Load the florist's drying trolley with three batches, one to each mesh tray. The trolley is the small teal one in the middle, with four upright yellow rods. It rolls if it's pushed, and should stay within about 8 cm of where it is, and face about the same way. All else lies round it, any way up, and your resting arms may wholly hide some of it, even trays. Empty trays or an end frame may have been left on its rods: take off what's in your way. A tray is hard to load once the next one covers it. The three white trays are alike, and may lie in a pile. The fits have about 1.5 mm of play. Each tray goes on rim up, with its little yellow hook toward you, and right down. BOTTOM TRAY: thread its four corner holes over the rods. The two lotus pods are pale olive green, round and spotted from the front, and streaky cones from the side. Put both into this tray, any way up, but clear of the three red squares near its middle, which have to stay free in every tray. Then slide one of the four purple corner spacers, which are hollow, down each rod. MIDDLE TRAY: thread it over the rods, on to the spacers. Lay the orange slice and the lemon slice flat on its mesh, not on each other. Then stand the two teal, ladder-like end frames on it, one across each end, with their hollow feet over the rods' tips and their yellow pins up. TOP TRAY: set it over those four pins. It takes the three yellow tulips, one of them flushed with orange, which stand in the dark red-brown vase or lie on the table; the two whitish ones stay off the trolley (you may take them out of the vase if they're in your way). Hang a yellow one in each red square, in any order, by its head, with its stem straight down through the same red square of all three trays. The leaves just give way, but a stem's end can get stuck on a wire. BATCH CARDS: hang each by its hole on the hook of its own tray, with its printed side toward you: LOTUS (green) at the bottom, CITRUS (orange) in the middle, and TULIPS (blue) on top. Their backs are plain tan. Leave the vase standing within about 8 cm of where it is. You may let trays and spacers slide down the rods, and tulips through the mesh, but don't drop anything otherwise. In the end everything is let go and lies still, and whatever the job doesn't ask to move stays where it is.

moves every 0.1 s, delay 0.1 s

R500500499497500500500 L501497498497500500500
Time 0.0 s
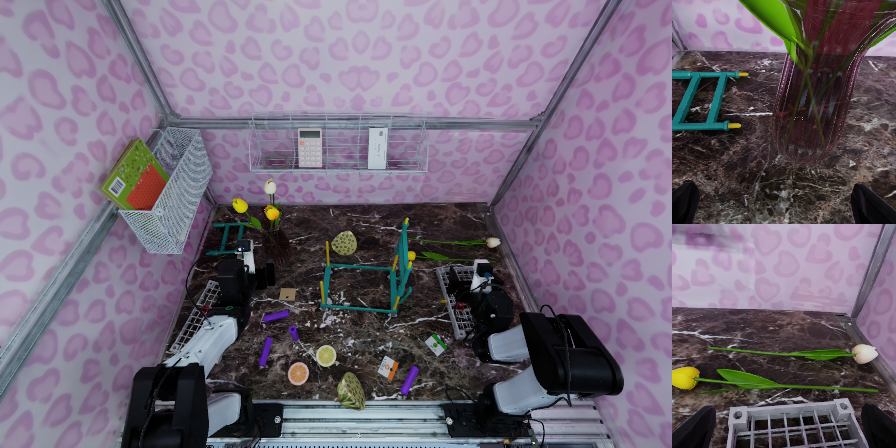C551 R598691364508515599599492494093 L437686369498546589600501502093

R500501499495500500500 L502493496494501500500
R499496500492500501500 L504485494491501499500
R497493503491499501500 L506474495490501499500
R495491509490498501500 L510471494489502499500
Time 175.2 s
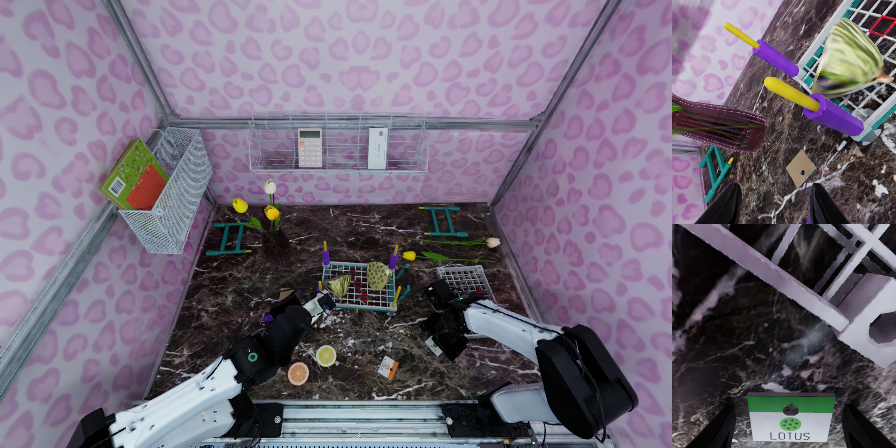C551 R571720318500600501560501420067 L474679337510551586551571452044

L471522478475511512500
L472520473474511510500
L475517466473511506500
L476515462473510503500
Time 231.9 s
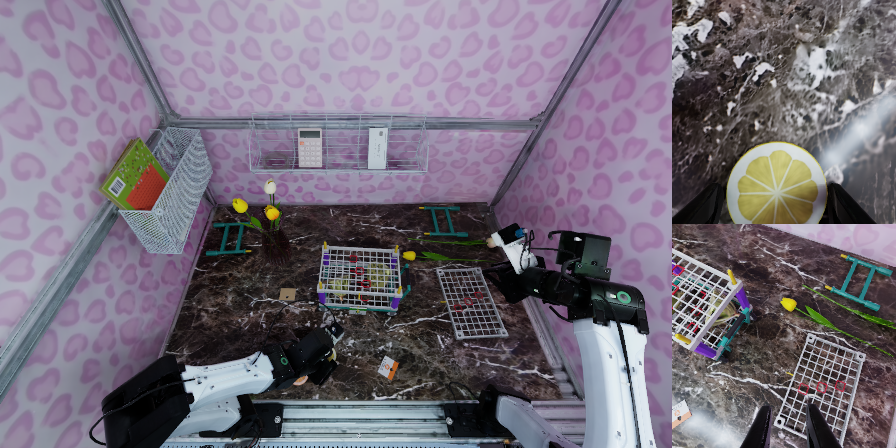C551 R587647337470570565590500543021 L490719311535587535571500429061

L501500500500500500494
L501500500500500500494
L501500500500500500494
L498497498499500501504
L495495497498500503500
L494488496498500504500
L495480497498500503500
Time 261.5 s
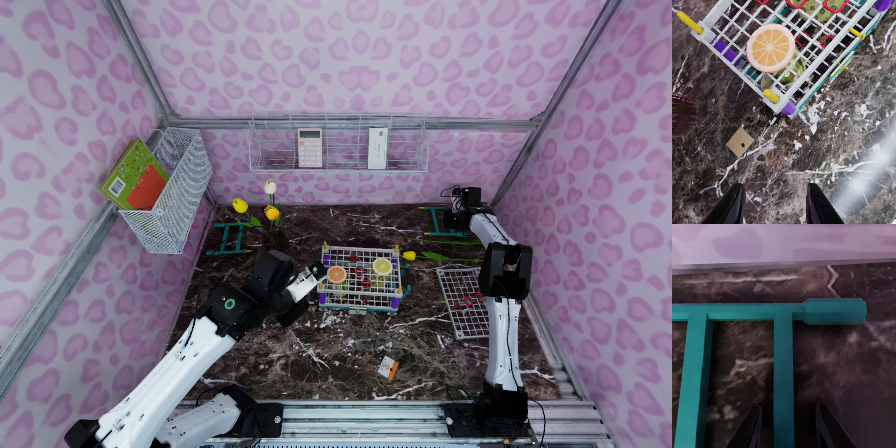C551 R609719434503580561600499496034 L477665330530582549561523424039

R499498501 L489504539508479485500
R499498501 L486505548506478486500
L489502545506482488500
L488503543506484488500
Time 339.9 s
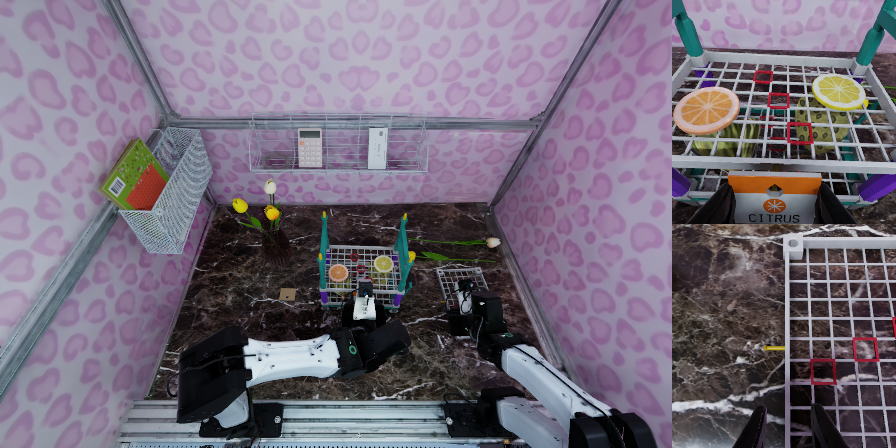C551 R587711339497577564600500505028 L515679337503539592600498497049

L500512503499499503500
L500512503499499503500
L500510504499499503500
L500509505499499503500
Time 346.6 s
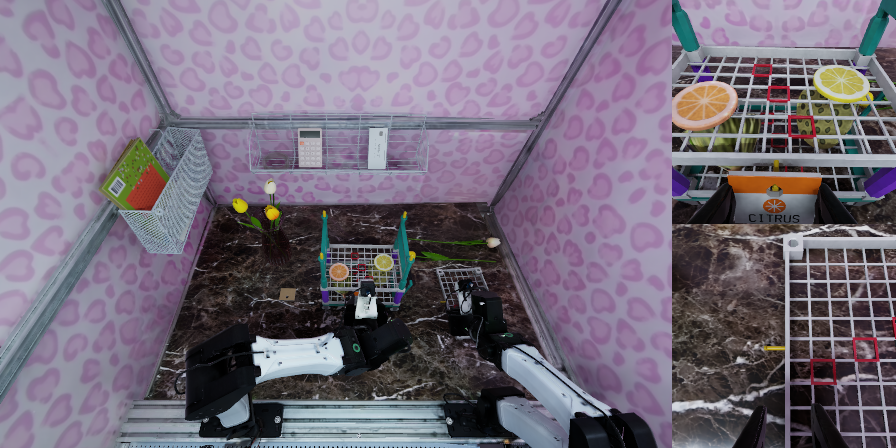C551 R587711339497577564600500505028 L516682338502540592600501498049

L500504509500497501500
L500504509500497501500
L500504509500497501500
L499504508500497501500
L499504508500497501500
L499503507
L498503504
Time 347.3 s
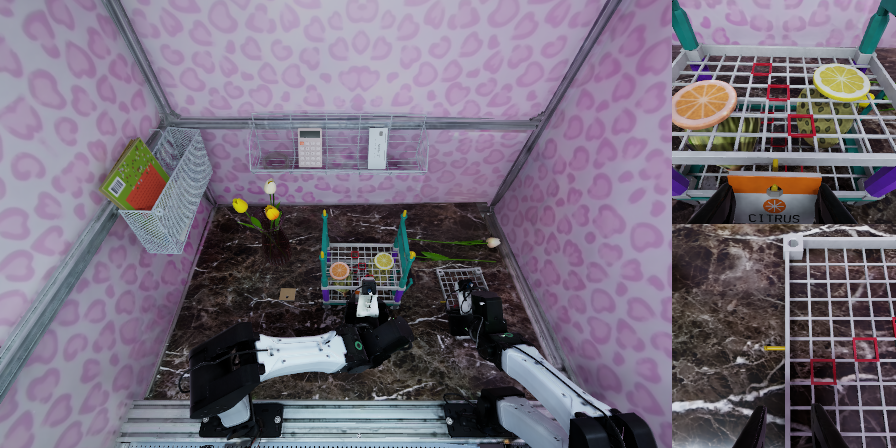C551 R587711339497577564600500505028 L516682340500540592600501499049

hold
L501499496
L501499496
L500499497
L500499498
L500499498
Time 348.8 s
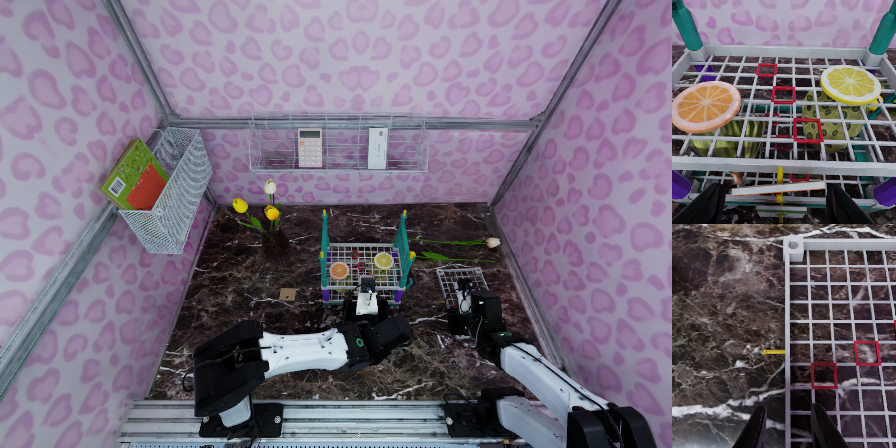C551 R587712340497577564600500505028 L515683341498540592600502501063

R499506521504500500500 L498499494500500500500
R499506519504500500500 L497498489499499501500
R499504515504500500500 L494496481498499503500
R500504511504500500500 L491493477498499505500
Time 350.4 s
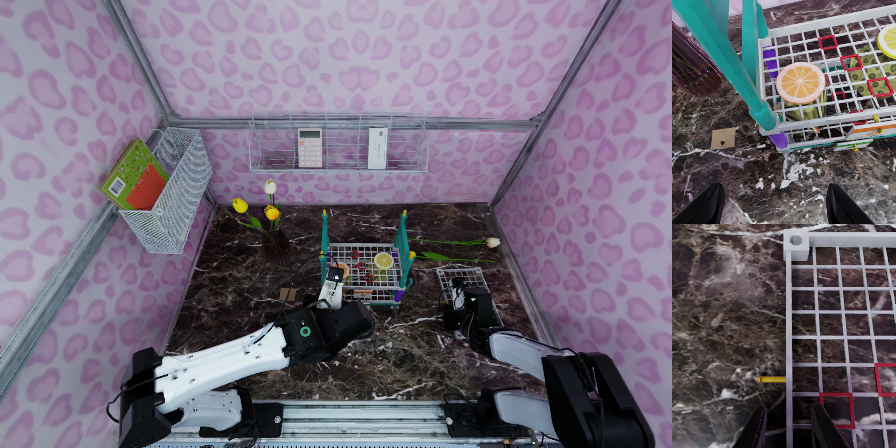C551 R587718345497576564600500506028 L491668330499564576598517486063

L464500479483514506500
L472501480485513505500
L475501482485514503500
L478503485483515502500
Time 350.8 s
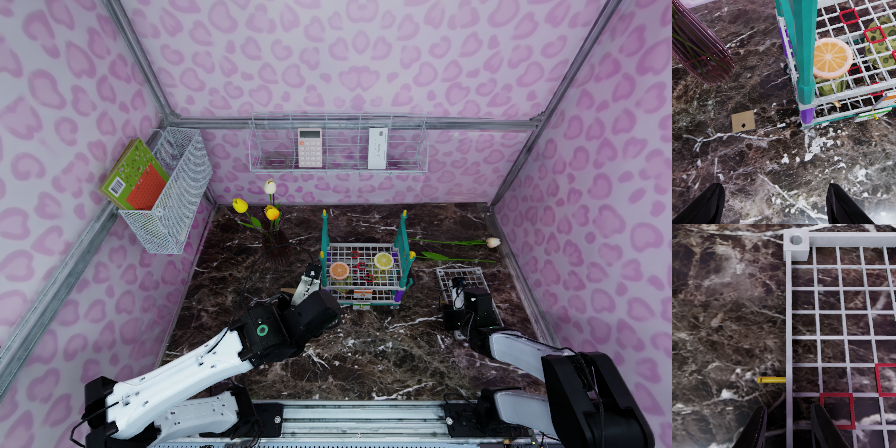C551 R587718345497576564600500506028 L479664326504573569596517477063

L478501494483514500500
L481496500485515497500
L486492506488515494500
L488490509490517492500
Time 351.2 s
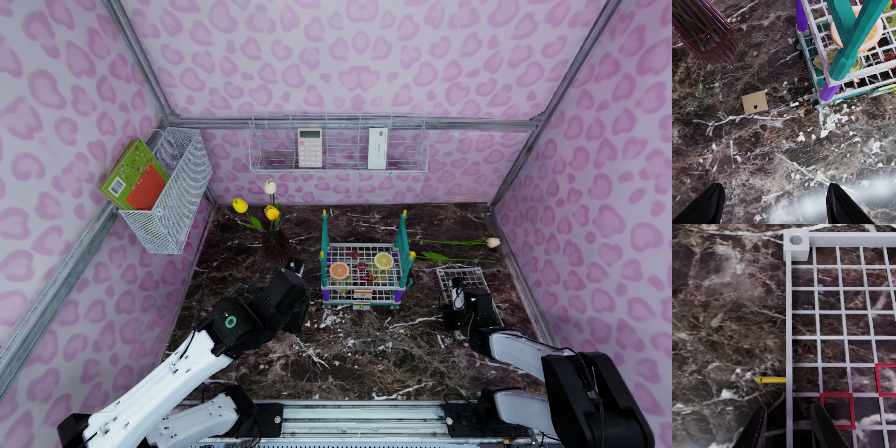C551 R587718345497576564600500506028 L468663327507581558595513471063

L490486510494518490500
L490481511498518489500
L490477511503519488500
L489474511506519488500
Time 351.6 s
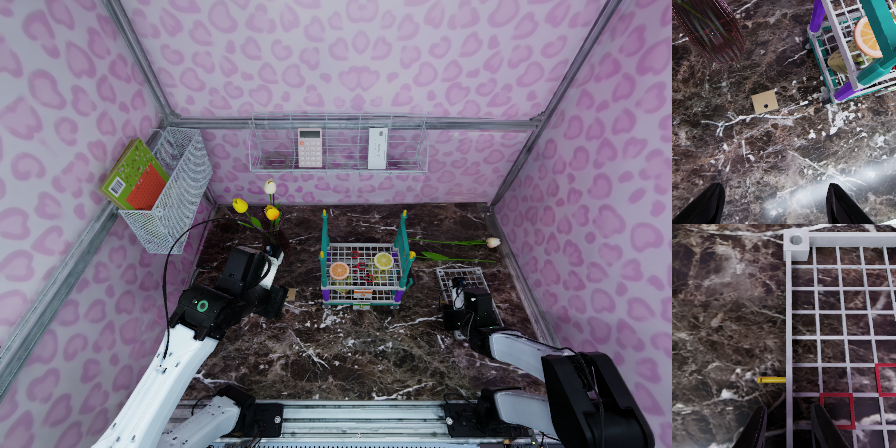C551 R587718345497576564600500506028 L458659332515583553594504467063

L499480507506517491500
L501480506508516493500
L501482506508514494500
L493480508509510494500
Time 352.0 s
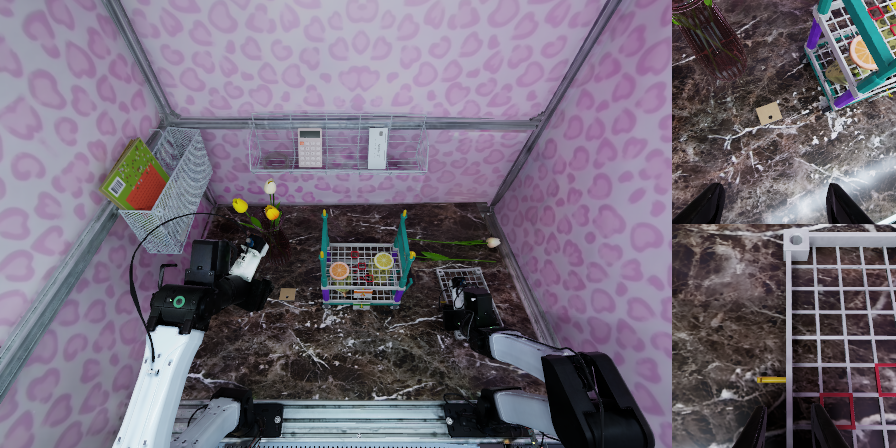C551 R587718345497576564600500506028 L453654335524580556592500460063

L496481507508509495500
L500484506507508495500
L501488505505506496500
L500489505505504496500
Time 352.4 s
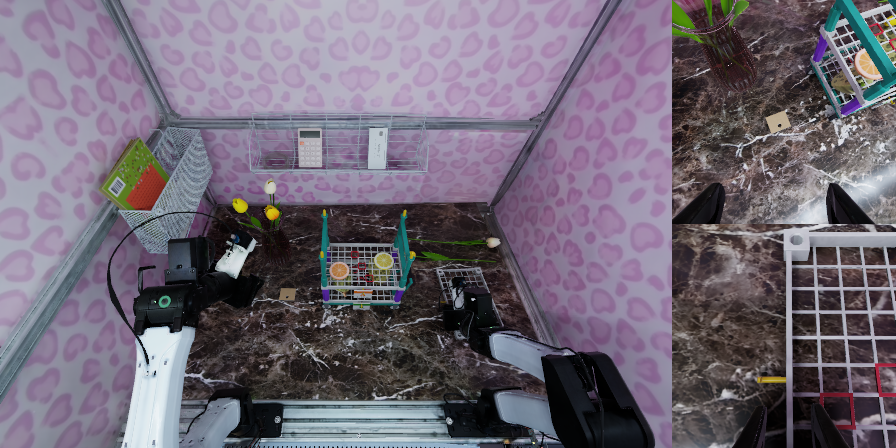C551 R587718345497576564600500506028 L448650336526576560591500459063

L499489505505504497500
L499489505505503497500
L499489505505503497500
L499489505505503497500
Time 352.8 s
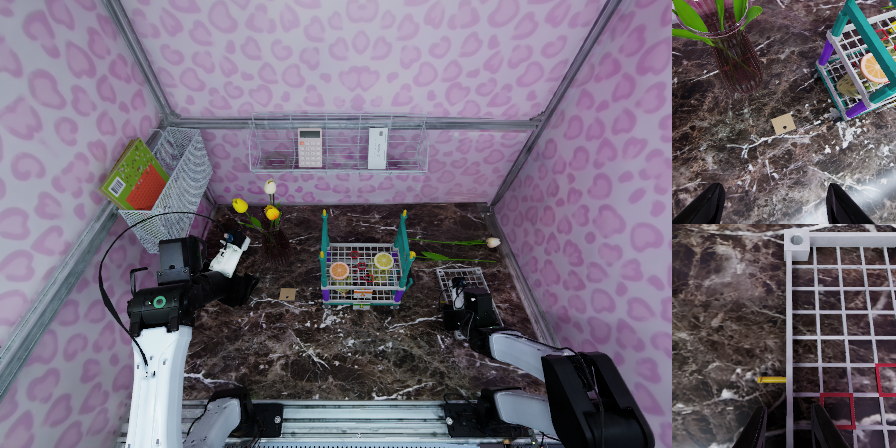C551 R586718345497576564600500506028 L445649337526574562592501461063

L501490505504504497500
L503491505504504497500
L506492504503505497500
L506493504503505497500
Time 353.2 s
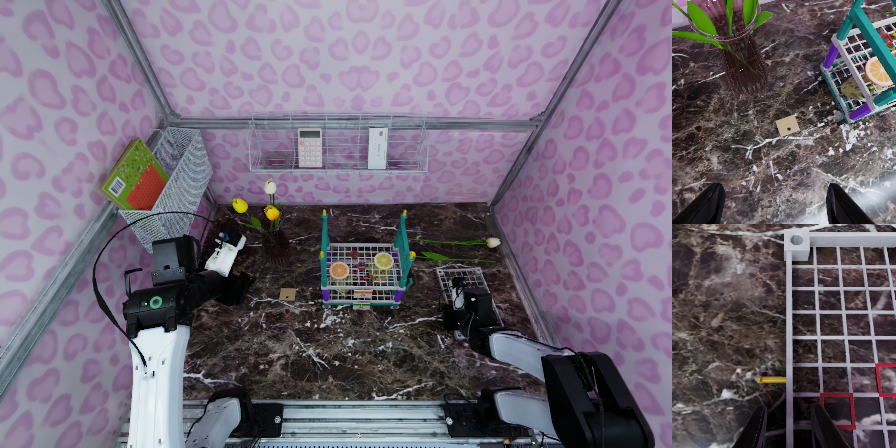C551 R586718345497576564600500506028 L444648337525574563592501462063

L506494504503505497500
L506494504503504497500
L505494504503504497500
L504495503502503498500
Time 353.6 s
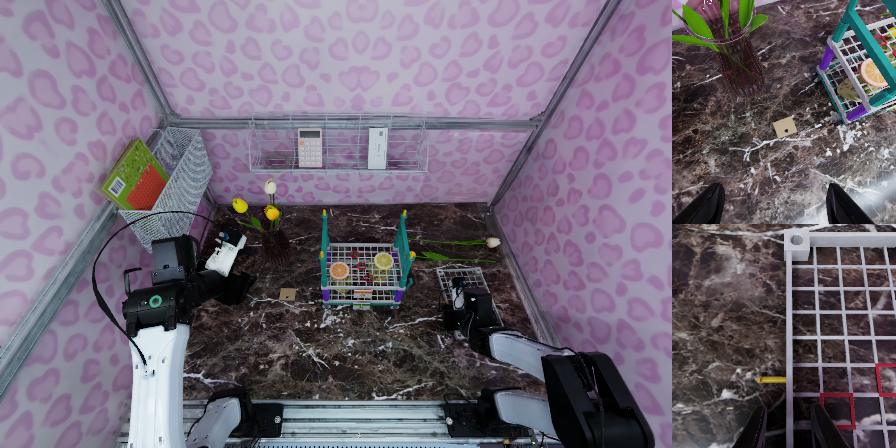C551 R586718345497576564600500506028 L445648337528573563592500460063

L502496503
L501498502
hold
hold
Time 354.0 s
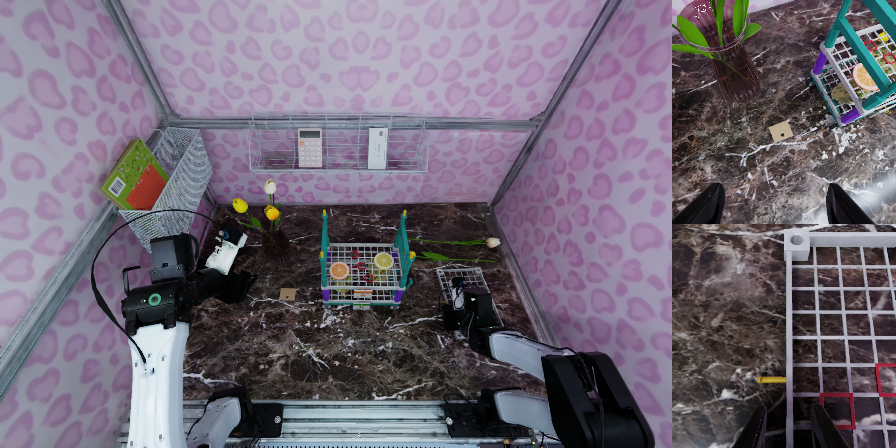C551 R587718345497576564600500506028 L445647338530572563591499458063

hold
hold
R500500500500500500472
R501500500500500500472
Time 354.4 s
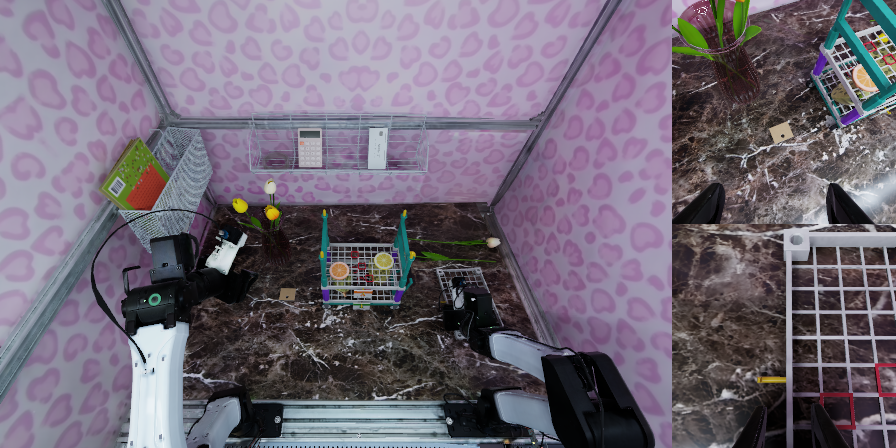C551 R587718345497576564600500506019 L445647338530571563591499458063

R500500500500500500489
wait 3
R501498497498500500497
R501496494496500500497
R501489492495500500497
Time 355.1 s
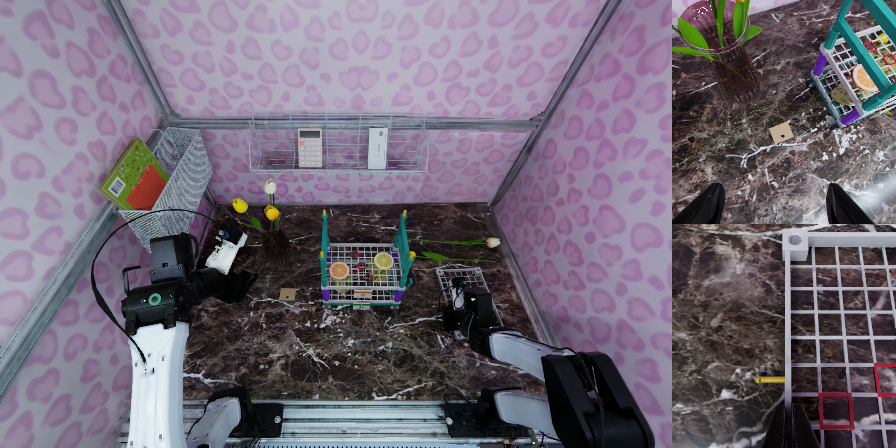C551 R587718345497577564600499506003 L445647338530571563591499458063

R501484491495500500497
R500475498500500500497
R500468506504500500497
R500475507504500500497
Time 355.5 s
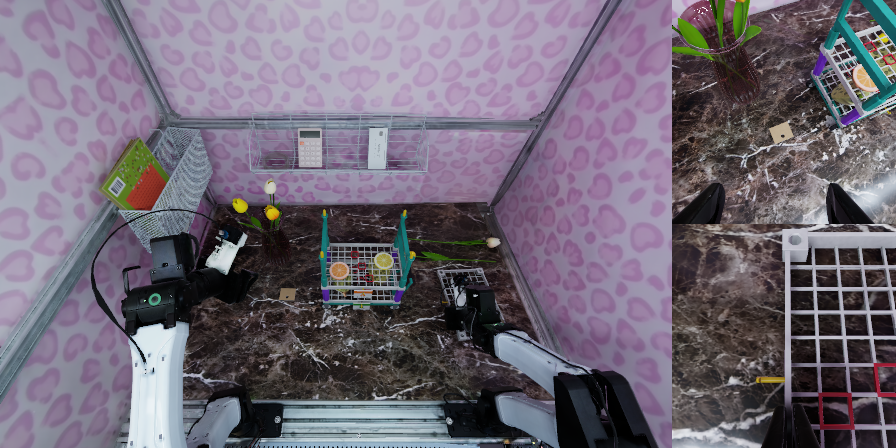C551 R587713343497579562600499505003 L445647338530571563591499458063

R500484505503500500497
R500492502
R500494502
R500493503
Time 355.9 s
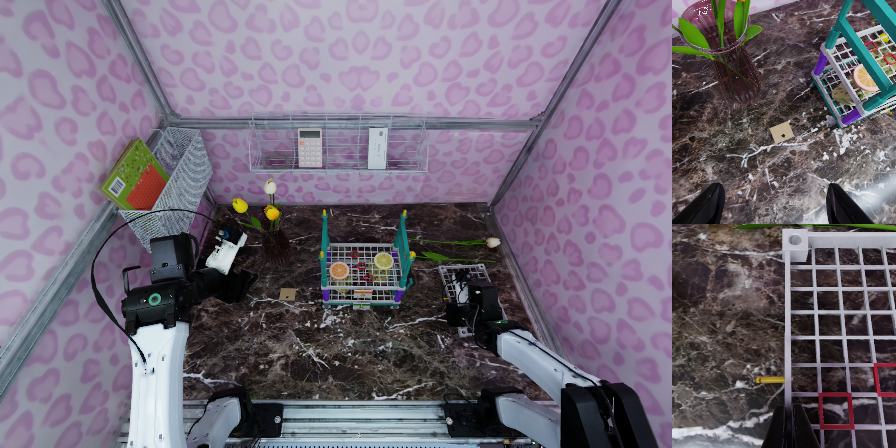C551 R587710344497578562600499505003 L445647338530571563591499458063

R500492504503500500497
R500492505504500500497
R500493504503500500497
R500495504
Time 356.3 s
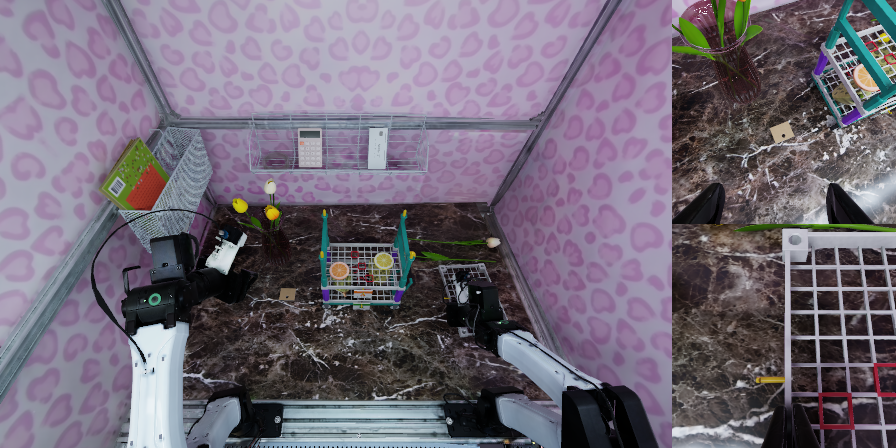C551 R587709344497578563600499505003 L445647338530571563591499458063

R500496503
R500498502
hold
hold
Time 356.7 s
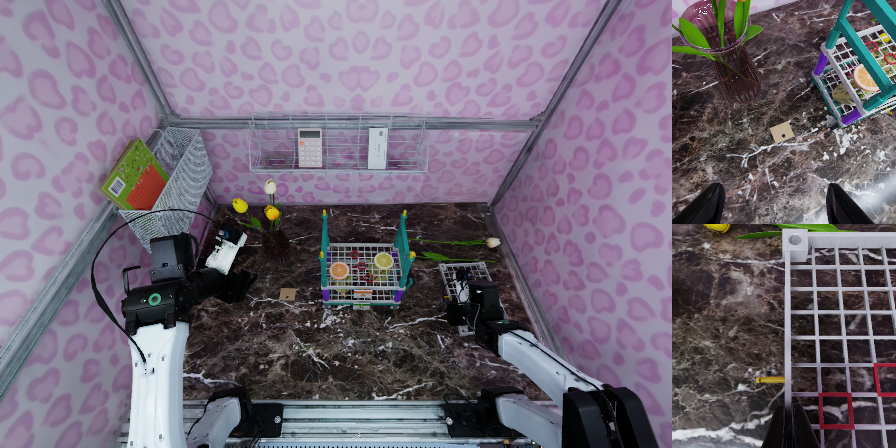C551 R587708345497577564600499505003 L445647338530571563591499458063

hold
R497492505501495500497
R493484508501490499497
R488469514503483499497
R485461516504479499497
R486456514505477499497
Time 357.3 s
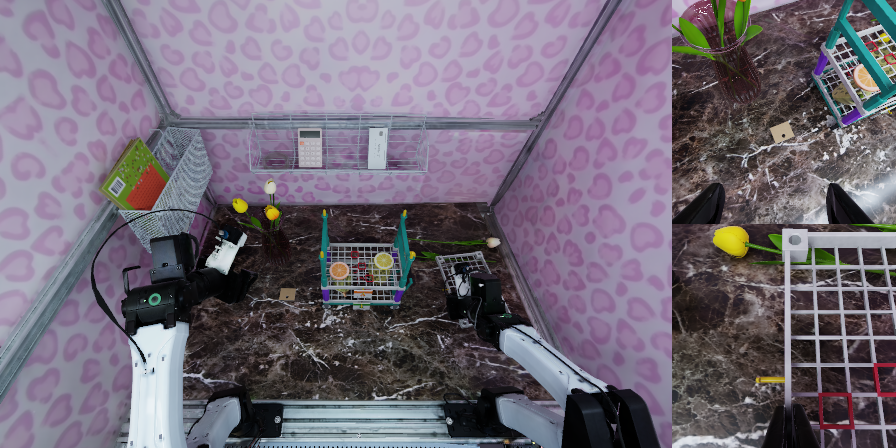C551 R585701349493574567599497514003 L445647338530571563591499458063

R486454512506477499497
R486453509506477498497
R486451507507477498497
R486449504508477497497
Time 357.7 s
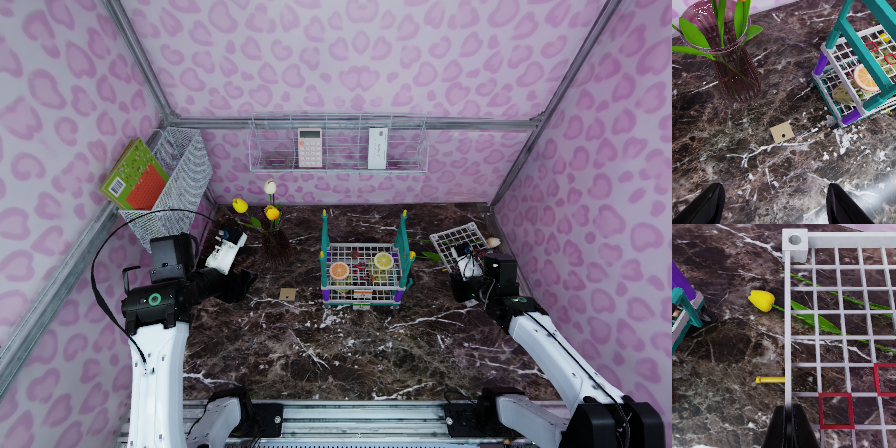C551 R583684357482566572594491532003 L445647338530571563591499458063

R487448501509477497497
R486448497510477496497
R487447494510477496497
R486447491511478495497
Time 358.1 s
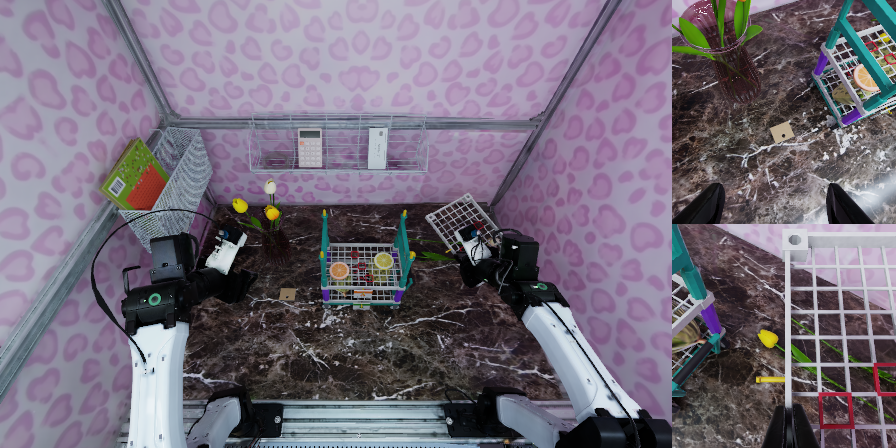C551 R581664361471558576586481547003 L445647338530571563591499458063

R487447489511478495497
R484453485508479495497
R482458484505480496497
R472470485498480497497
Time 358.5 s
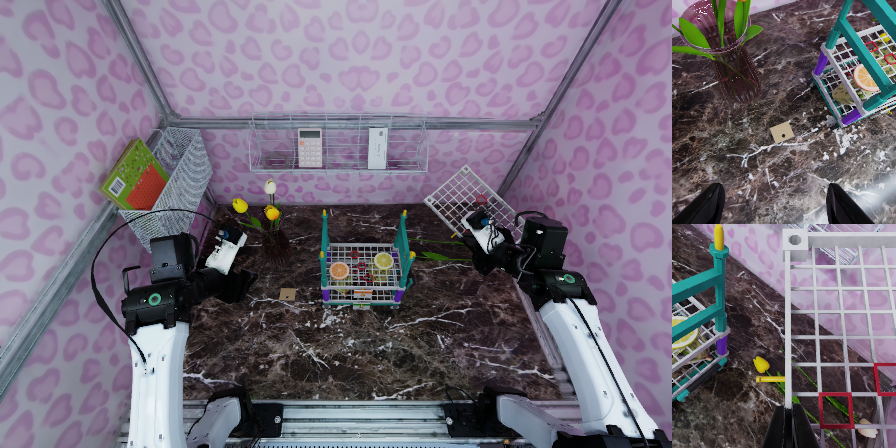C551 R578645360462548579575467557003 L445647338530571563591499458063

R463480488491479497497
R455494490485478497497
R451502489483478497497
R460508487483482498497
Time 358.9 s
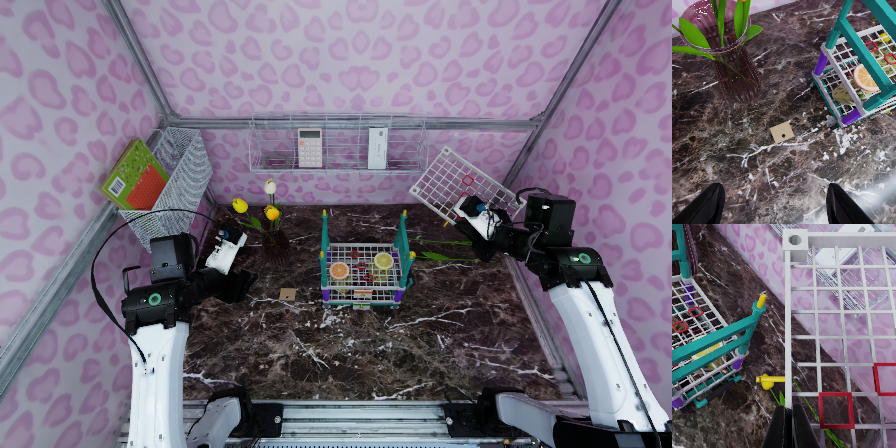C551 R568632359450551570561463570003 L445647338530571563591499458063

R461508484484483497497
R461507483484483496497
R463507483485484496497
R464509481485484495497
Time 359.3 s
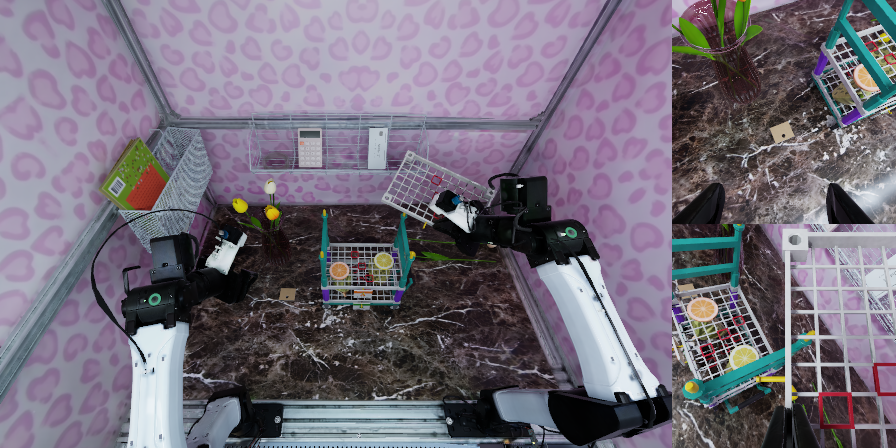C551 R555630357441559555546468583003 L445647338530571563591499458063

R464512478484484494497
R467512479485486494497
R467513476486485493497
R468514474485485492497
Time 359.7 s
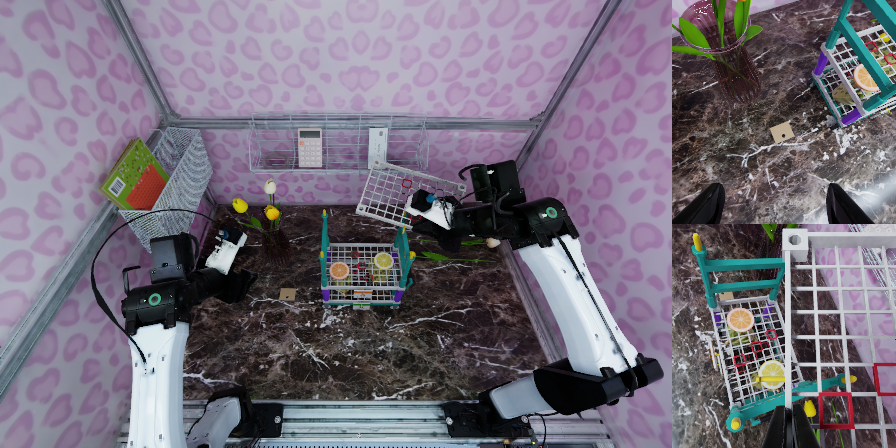C551 R542628353436566540530473591003 L445647338530571563591499458063

R471513475486486493497
R472515476487486494497
R477517477487488494497
R479515479488489495497
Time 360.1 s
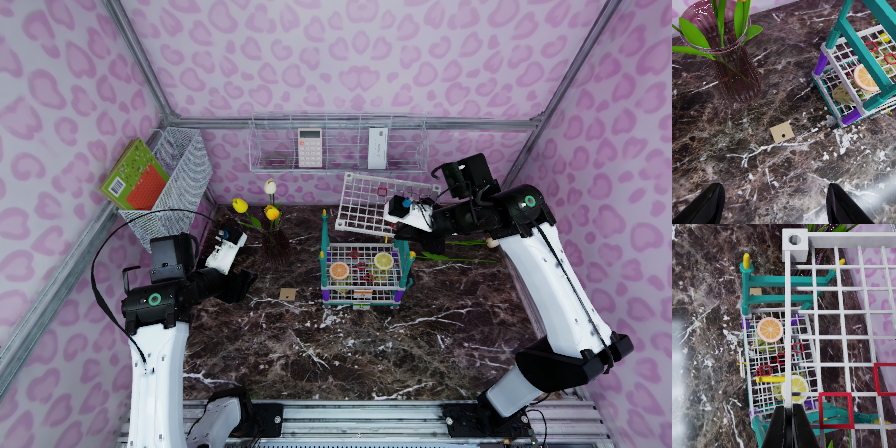C551 R532628347435571527514477596003 L445647338530571563591499458063

R483514484489491496497
R487516488489493497497
R489517491489494498497
R488517493489495498497
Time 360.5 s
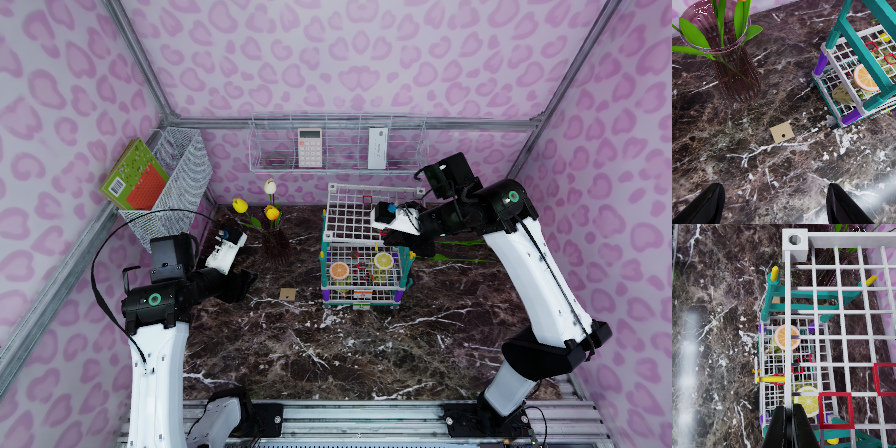C551 R526629345436574519506480598003 L445647338530571563591499458063

R488516493489495499497
R490515494489496500497
R494516495489497500497
R495515497489497500497
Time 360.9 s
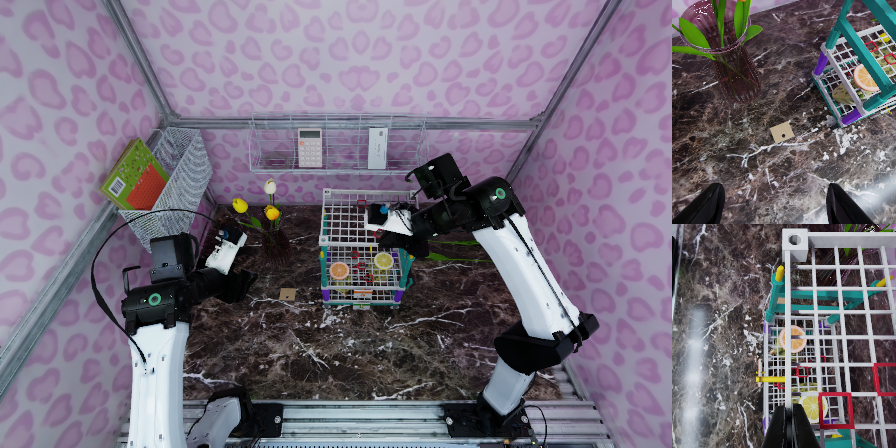C551 R524632345437576515504483599003 L445647338530571563591499458063

R496515497489498500497
R496514497489498500497
R497511494490498501497
R497509493491498501497
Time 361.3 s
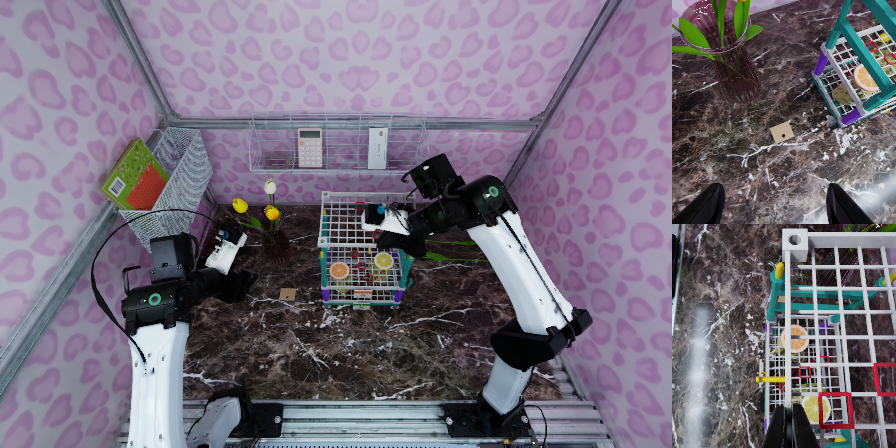C551 R523633346437577513503486599003 L445647338530571563591499458063

R497508493491498501497
R497509493491498501497
R498508494492498501497
R499506496495499501497
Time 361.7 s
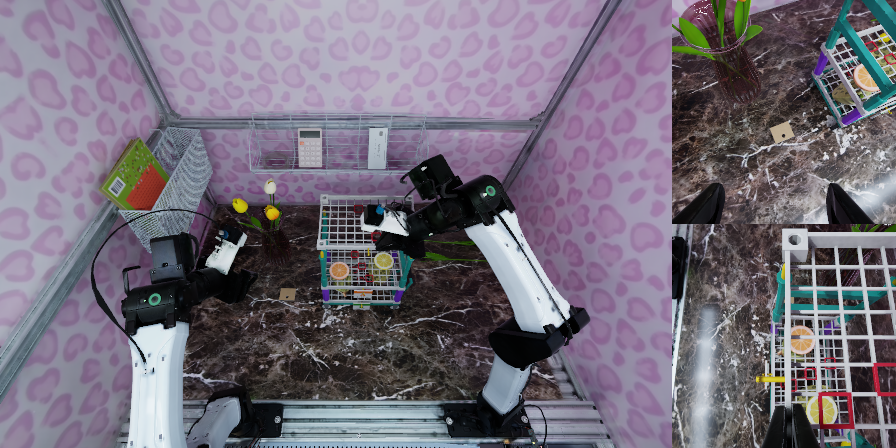C551 R522634345437577509502489599003 L445647338530571563591499458063

R500503498497499500497
R500503499
hold
hold
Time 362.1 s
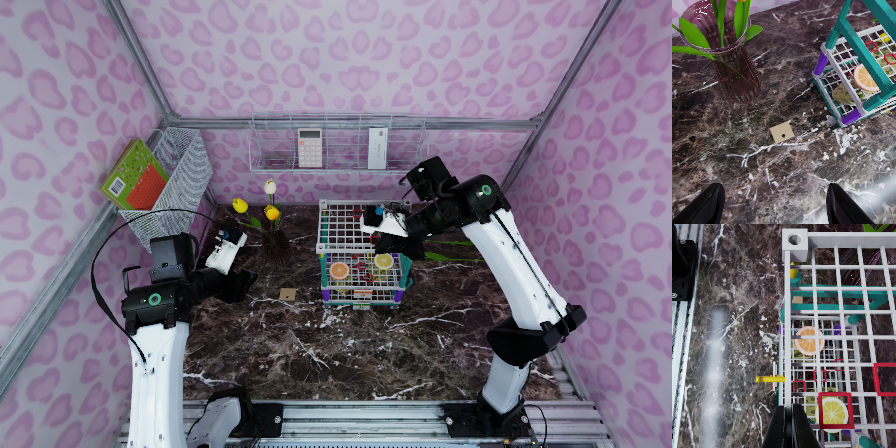C551 R522636344436577505501494600003 L445647338530571563591499458063

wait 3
R501501502
R502503503500500501497
R502503503
R501503502
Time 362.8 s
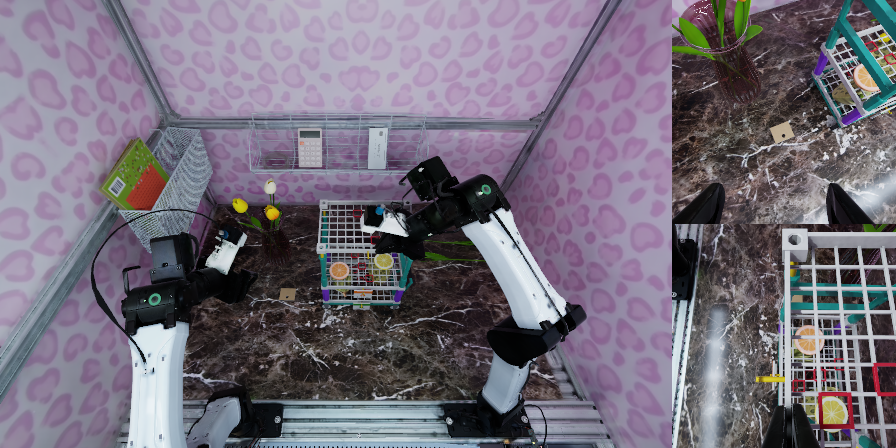C551 R523636344436577505501494600003 L445647338530571563591499458063

hold
hold
hold
hold
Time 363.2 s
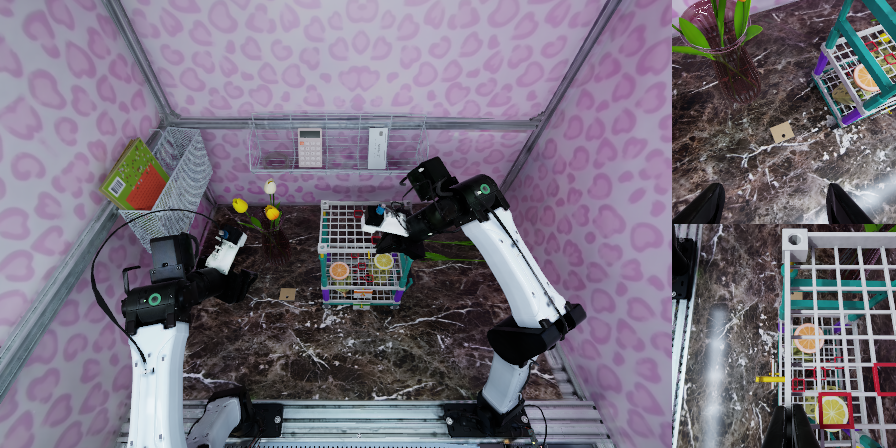C551 R523637345436577505501495600003 L445647338530571563591499458063

R499498499
R500496499
R500496498
R501496498
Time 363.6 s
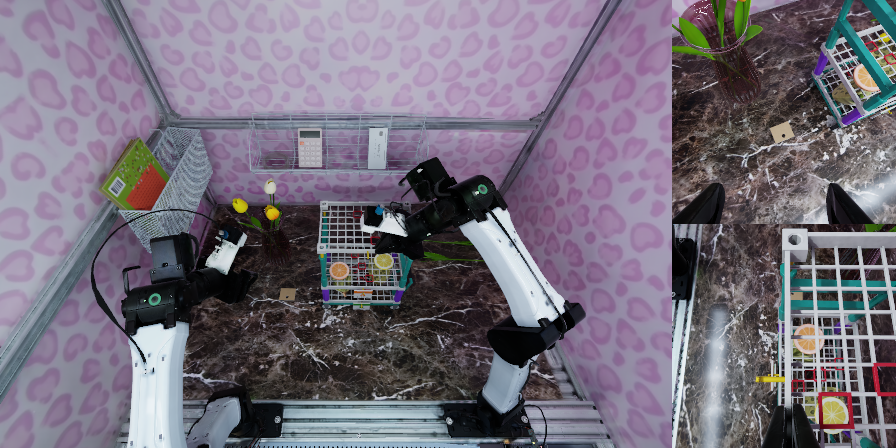C551 R523638345436577505501495600003 L445647338530571563591499458063

R501497498
R500498498
hold
hold
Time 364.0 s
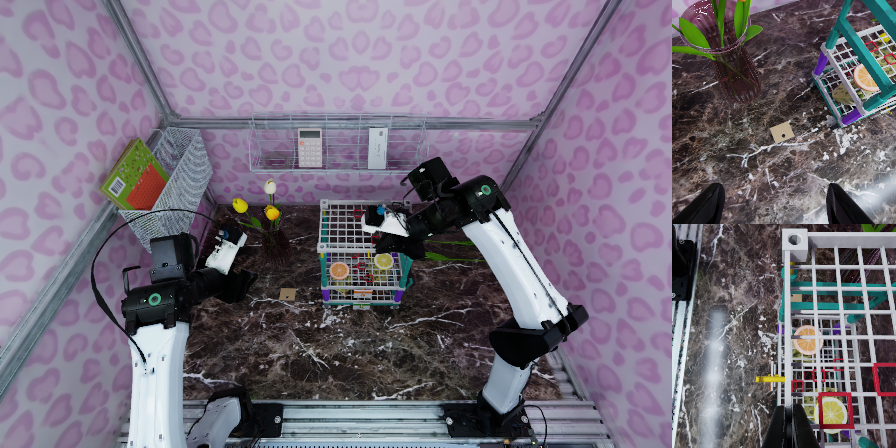C551 R523637345436576505501494600003 L445647338530571563591499458063

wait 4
R500502501
R500503501
R500504500498500500497
R500504500498500500497
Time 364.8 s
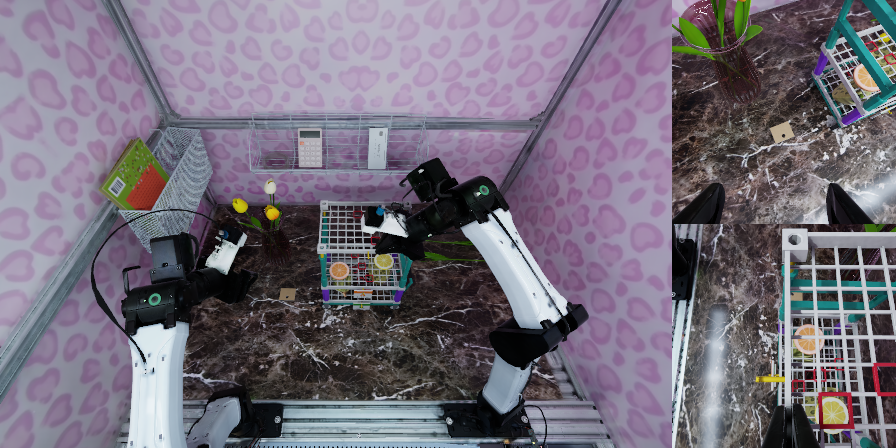C551 R523638345436577505501495600003 L445647338530571563591499458063

R500504499497500500497
R500505499497500500497
R500506499
R500507499
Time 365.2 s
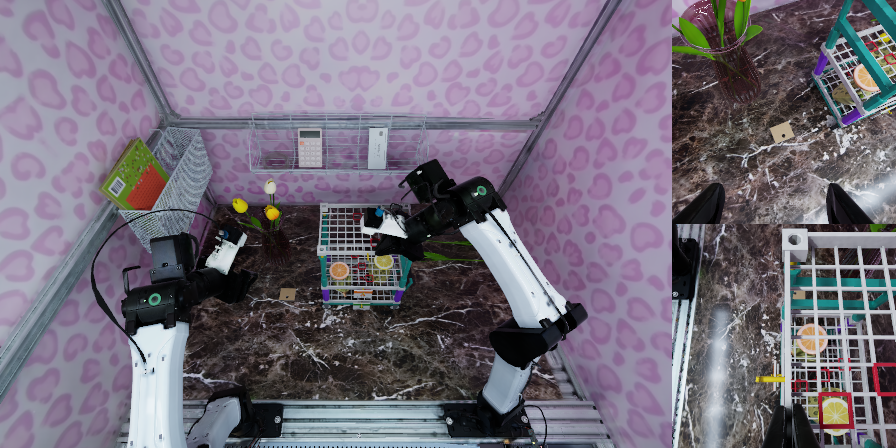C551 R523639344436577503501497600003 L445647338530571563591499458063

R501507500498500501497
R501505500
R500505500
R500505500
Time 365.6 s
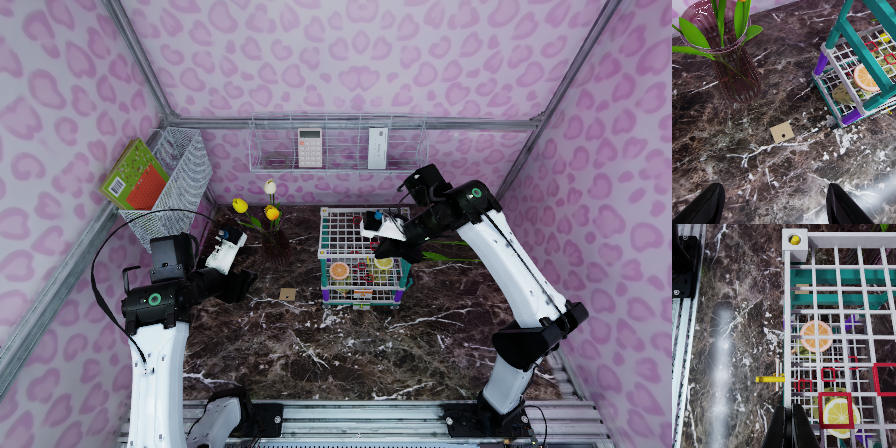C551 R523642344436577501501499600003 L445647338530571563591499458063

hold
hold
hold
hold
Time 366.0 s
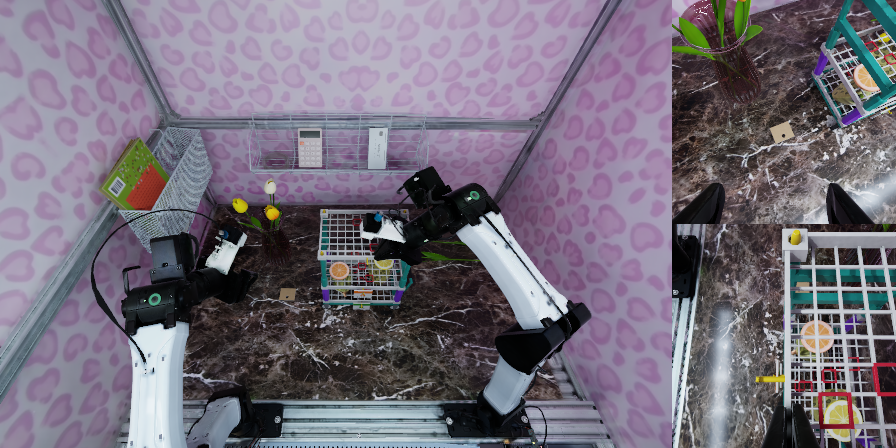C551 R523643344436577501501499600003 L445647338530571563591499458063

hold
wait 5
R500500500500500499519 L500496510506501500495
R500500500500500499519 L499491520512502500495
R500500500500500499515 L499487531518503500493
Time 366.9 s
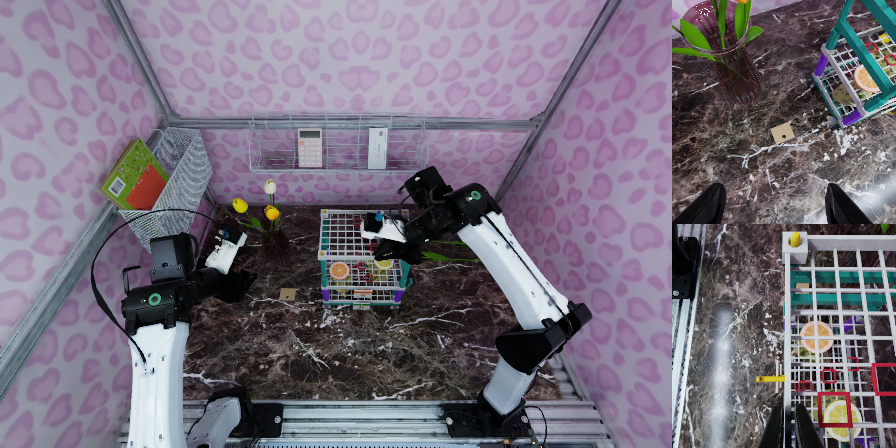C551 R523643344435576501501499600013 L445646339530570565591500458061

L500484537522505500500
R504497497499500499500 L501483537524506500500
R508494495498499499500 L501482536525507500500
R513487498500500500500 L501483533525507501500
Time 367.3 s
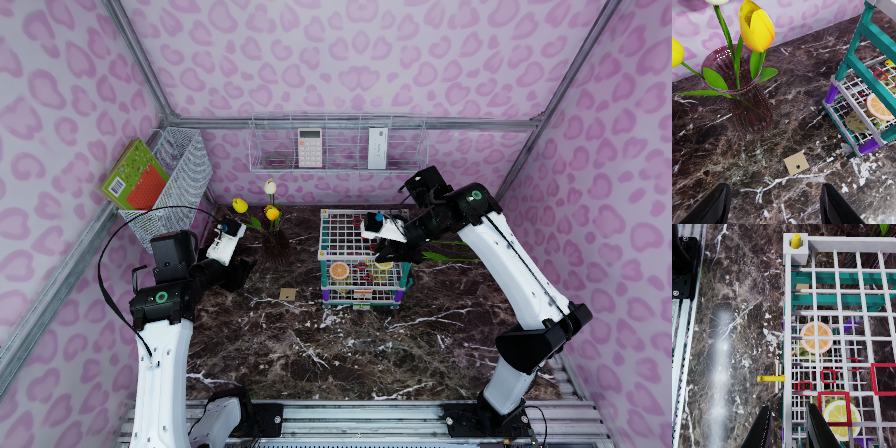C551 R523642344435576502500498600021 L444644348532559574590507456056

R515481502502501502500 L502481530526507502500
R516480506502505505500 L503480526526508503500
R516480508502509508500 L503479523526508503500
R517484508498514510500 L503479519526508504500
